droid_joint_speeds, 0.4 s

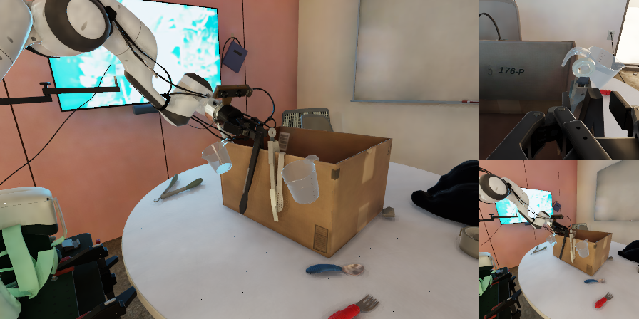R joints 26 40 -1 -83 -66 88 -55, 683 51 308, 17 -94 -30, -98 -18 0, 46. Camera 233 -560 460, 50 81 -29, 84 -54 -5

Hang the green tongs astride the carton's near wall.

[-0.01, -0.17, 0.11, 0.16, 0.40, -0.06, -0.04, 0.32]
